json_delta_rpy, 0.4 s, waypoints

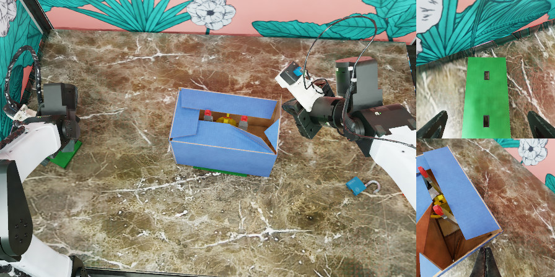R 388 -129 199, 46 56 -68, 79 -61 3, 0. L 347 451 73, 25 62 -74, 93 -38 0, 96. Camera -3 3 873, 41 5 -91, 6 -100 -2

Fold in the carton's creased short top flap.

{"right": {"position": {"x": 9.4, "y": 46.5, "z": -24.0}, "rotation": {"roll": -8.7, "pitch": 6.5, "yaw": -9.8}}, "left": {"grip": 1.00}}
